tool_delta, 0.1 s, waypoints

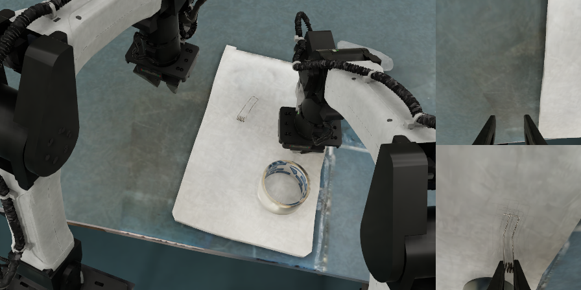R 179 683 321, 0 100 0, 100 0 -7, 10. L -64 611 407, 0 100 1, 93 0 -36, 31. Camera 719, 4 90 43, 100 -4 0

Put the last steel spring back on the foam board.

R501494504500500498494 L501499501500499500501
